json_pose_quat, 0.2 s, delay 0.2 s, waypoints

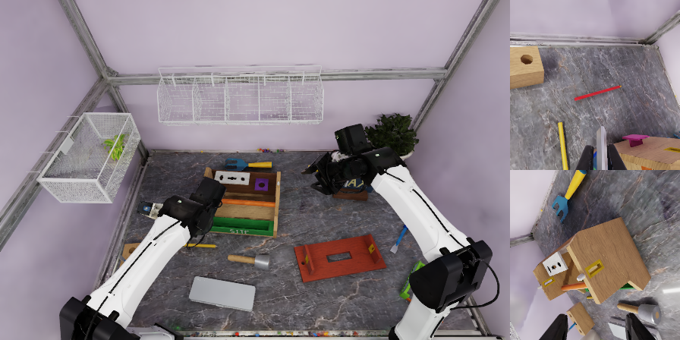R 418 -93 249, 38 53 -76, -51 -56 -65, 45. L 308 303 221, 46 59 -66, 88 -24 40, 8. Camera -60 60 872, 64 1 -77, 0 -100 -2
{"right": {"position": [0.418, -0.093, 0.249], "rotation": [0.335, -0.879, 0.326, -0.091], "gripper": 0.045}, "left": {"position": [0.308, 0.303, 0.221], "rotation": [0.070, -0.676, -0.612, -0.404], "gripper": 0.008}}

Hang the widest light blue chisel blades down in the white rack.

{"right": {"position": [0.408, 0.007, 0.289], "rotation": [0.441, -0.782, 0.413, 0.151], "gripper": 0.044}, "left": {"position": [0.359, 0.193, 0.261], "rotation": [-0.209, -0.664, -0.569, -0.438], "gripper": 0.000}}
